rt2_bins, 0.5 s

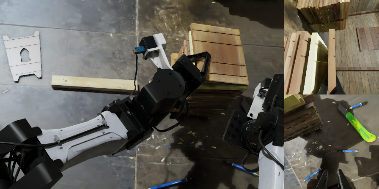R 200 -324 168, 27 -13 -96, -42 -91 0, 19. L 354 -244 229, 70 -71 -11, -1 -17 99, 9. Camera 0 -3 871, 38 -15 -91, -6 -99 14

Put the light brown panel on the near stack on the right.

0 128 128 128 128 128 128 203 128 124 139 176 128 126 133
